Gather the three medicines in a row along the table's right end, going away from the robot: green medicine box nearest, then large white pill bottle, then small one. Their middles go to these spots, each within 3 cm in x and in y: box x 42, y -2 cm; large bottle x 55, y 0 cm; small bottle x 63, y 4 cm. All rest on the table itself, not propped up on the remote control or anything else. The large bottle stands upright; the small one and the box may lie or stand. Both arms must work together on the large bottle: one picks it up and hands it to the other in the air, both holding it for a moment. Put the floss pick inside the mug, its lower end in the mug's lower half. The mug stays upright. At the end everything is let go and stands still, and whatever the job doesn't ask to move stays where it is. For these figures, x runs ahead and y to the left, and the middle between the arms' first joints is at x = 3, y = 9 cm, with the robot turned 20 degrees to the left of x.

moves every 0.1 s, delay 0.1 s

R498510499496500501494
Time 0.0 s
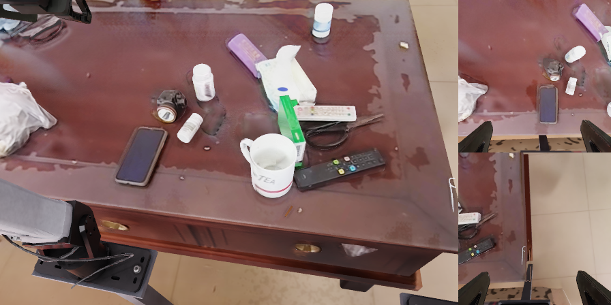C555 R606571331510589545598500479093 L431570366509588547598500482092

R495520498492500502494
R492535496485501504486
R489545496481501505489
R489550495479501505485
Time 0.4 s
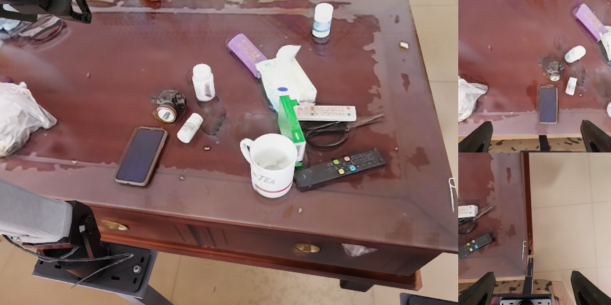C555 R604578330507593536598501479079 L431570366509588547598500482092

R489550494478502504489
R489549494478502504485
R488548494479502504490
R488548493479502504485
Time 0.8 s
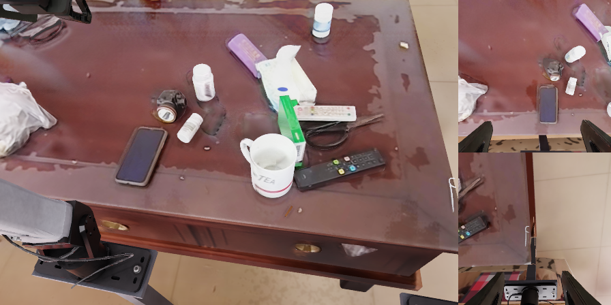C555 R600595328501599512598502478059 L431570366509588547598500482092

R488548494479502504489
R488548495479501504485
R488549495479501504489
R488550495481501503486
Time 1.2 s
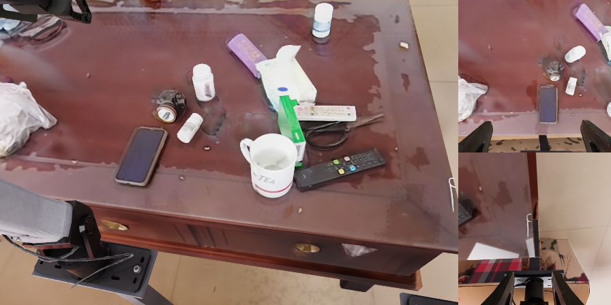C555 R596613326495598484597501476036 L431570366509588547598500482092

R489550495482501503491
R492542496487501502495
R494534497492500501500
R496519498497500501500
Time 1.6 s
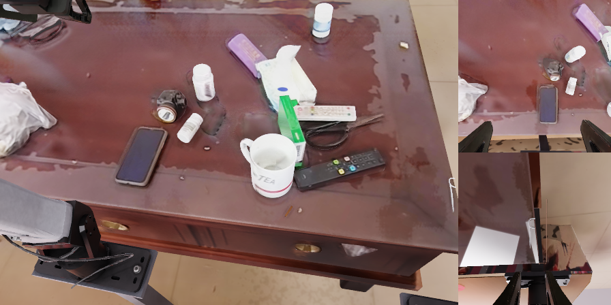C555 R594628325492594468597500475027 L431570366509588547598500482092

R497509498
R497504499
R498503499
R498503500
R498503500
R498503500
R498503500
R498503500
R498503499
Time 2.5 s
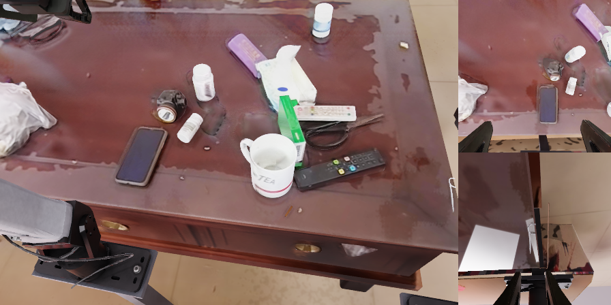C555 R594630324492594467597500475027 L431570366509588547598500482092

R498502499
R498502499
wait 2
R499510501
R498518502499501500500
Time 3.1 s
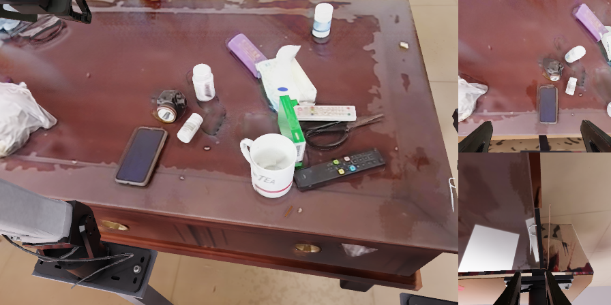C555 R593631324492594468597500475027 L431570366509588547598500482092

R498525501
R497526500
R498518499
R498515498
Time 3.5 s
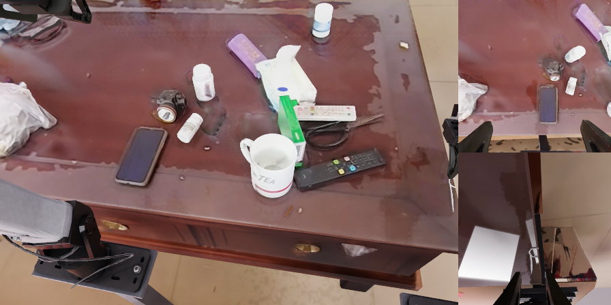C555 R593639325492594467597499474027 L431570366509588547598500482092

R499513499
R499513499
R498512498
R499510499
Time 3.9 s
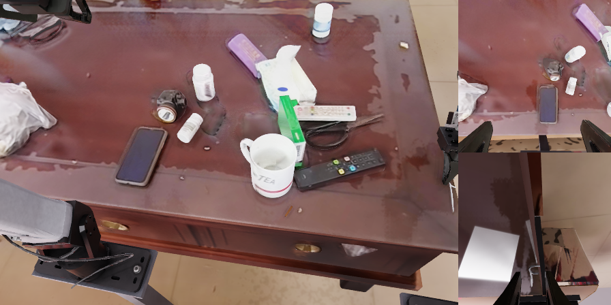C555 R593643325492594467597499474027 L431570366509588547598500482092

R499512498
R499507498
R499502498
R499503498500501501495
R499503499500501501495
R499503499500501500492
R500503498499500500492
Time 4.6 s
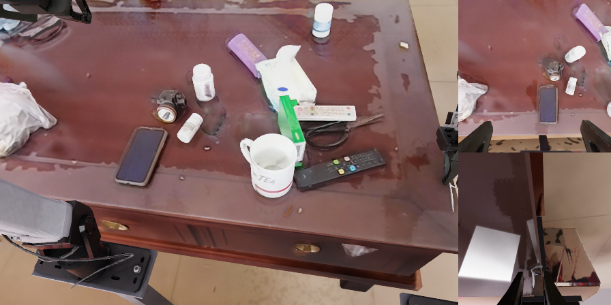C555 R592643325491594467596501474021 L431570366509588547598500482092

R501503498499500499492
R502503498499500499493
R501503498499500500494
R500503499500500500495
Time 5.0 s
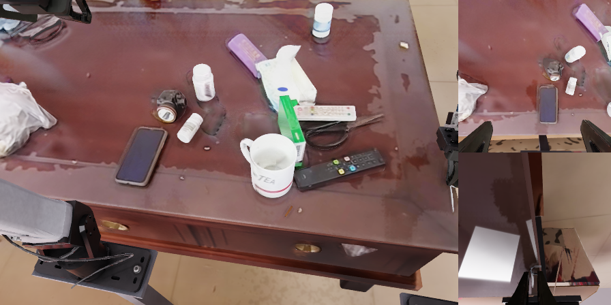C555 R593643325492594467597499474009 L431570366509588547598500482092

R500503499500500500495
R499503499500501501495
R499503499500501501495
R499503499500500501495
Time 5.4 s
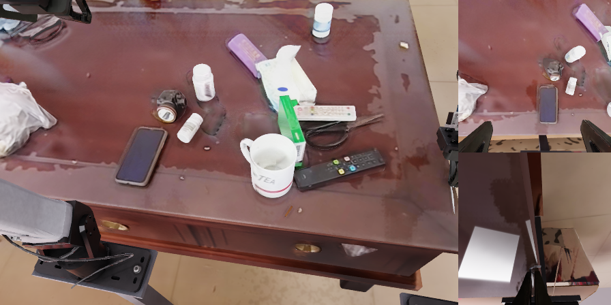C555 R593643325492594467597499474006 L431570366509588547598500482092

R499503499500500501506
R499503499
R499503499
R499503499
R499503499
R499503499
R499503499
R499503499
R499503499
R499503499
R499503499
R499503499
R499503499
R500490503501501500500
R501477508503500500500
R491460511507498500500
R481444517512496499500
R462444520519493499500
R448451522524492500500
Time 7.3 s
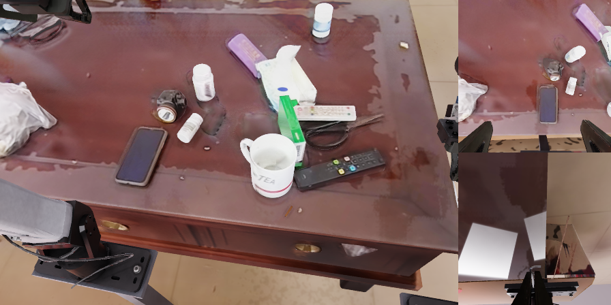C555 R587632326495595470598499480006 L431570366509588547598500482092

R439459517523491501500
R436463514522492502500
R437464511521493503500
R437464510521494503500
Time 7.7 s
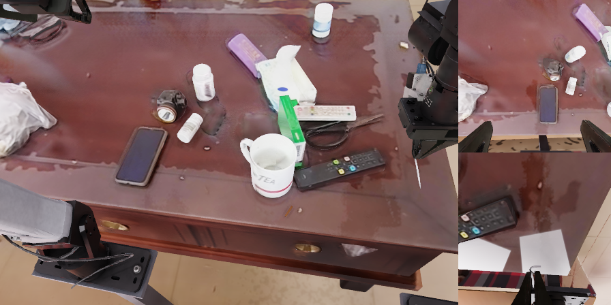C555 R566622330498600491600502496006 L431570366509588547598500482092

R438462511521494503500
R438459514523494503500
R439456516524494502500
R441455516524494502500
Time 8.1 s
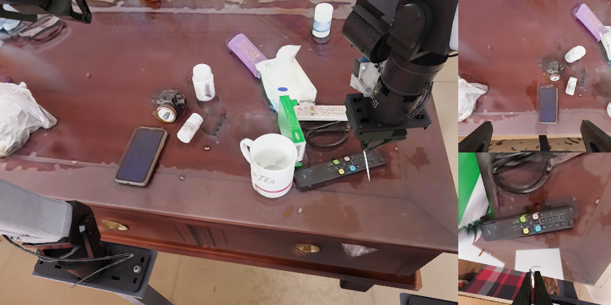C555 R546616331495600507600504508006 L431570366509588547598500482092

R441454517524494502500
R442457518524494502500
R442463518523494501500
R444467516522494500500
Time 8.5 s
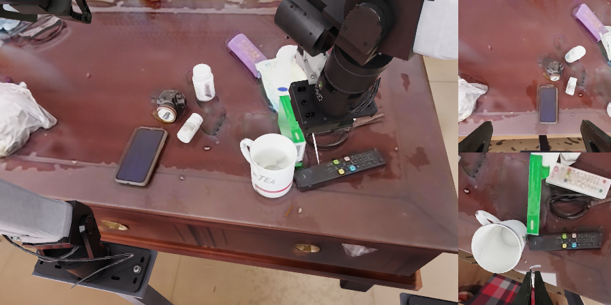C555 R524606334490595528597504522006 L431570366509588547598500482092

R460480515518497500500
R475491513514499500500
R492494511509502499500
R499494508506502499500
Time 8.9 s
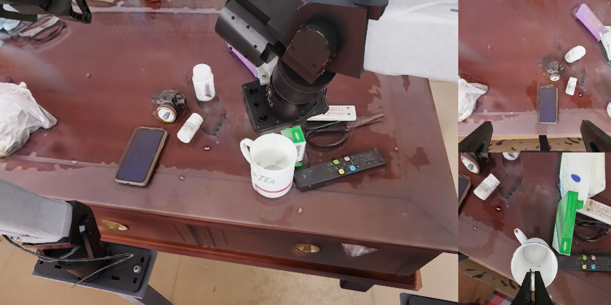C555 R509603337486590542596501529006 L431570366509588547598500482092

R502494505504502499500
R501494504503501500500
R501494504
R501494503
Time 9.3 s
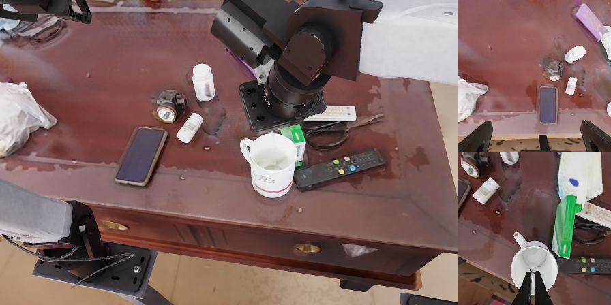C555 R509603338487589543596500528006 L431570366509588547598500482092

R501494503
R501494503
R501494503
R501494503
R501494503
R501495503
R500495502
R500495502
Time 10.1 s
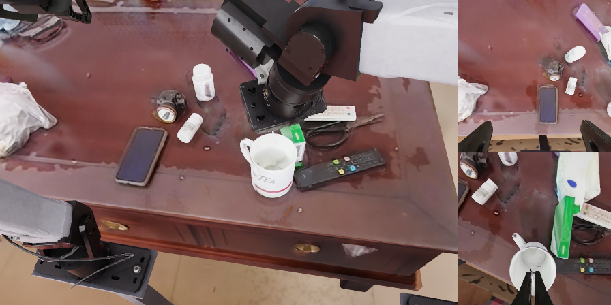C555 R510603338488589544596499528006 L431570366509588547598500482092

R500495501
R499495501
R499495501
R499495501
R499495501
R499495501
R499495501
R499495501
R499504501
R499513500
R501528496
R507543489498500497500
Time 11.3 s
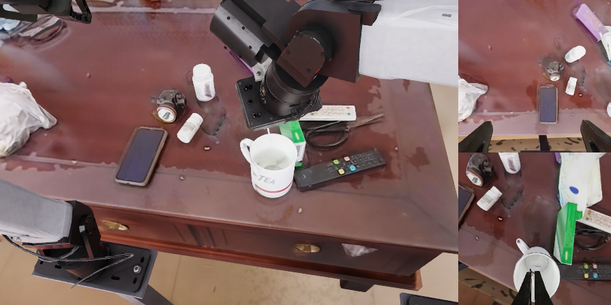C555 R508603340485587547596501528006 L431570366509588547598500482092

R508533488498500497500
R508529488498500497500
R506526490
R508525489
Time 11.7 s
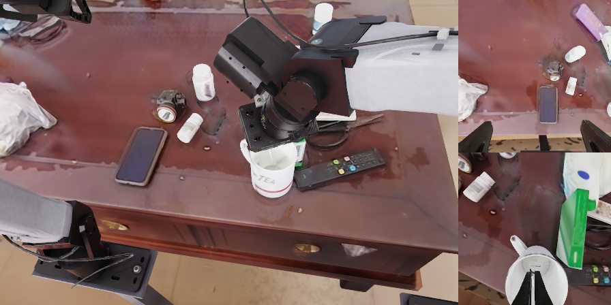C555 R508614338487588546596500528006 L431570366509588547598500482092

R508523491
R507520493
R506518494
R507518493
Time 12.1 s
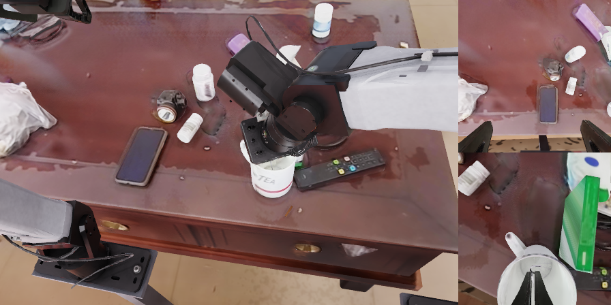C555 R509620337487588546596500528006 L431570366509588547598500482092

R506517494
R506518494
R507512493498500498500
R507506493498500498500
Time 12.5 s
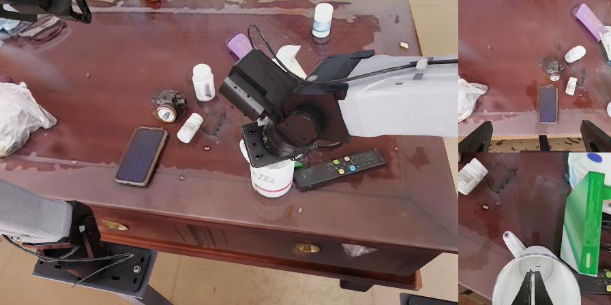C555 R509622337486587547596500528006 L431570366509588547598500482092

R505504494
R505504495
R505504495
R505504495
R505504495
R505504495
R505504495
R505504495
R504504495
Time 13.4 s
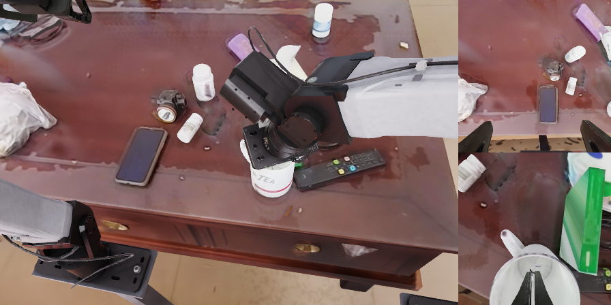C555 R509622336487588546596500528006 L431570366509588547598500482092

R502502497
R501500497
R501500498
R501500498
R501500498
R501500498
R501500498
R502500498
R501500498
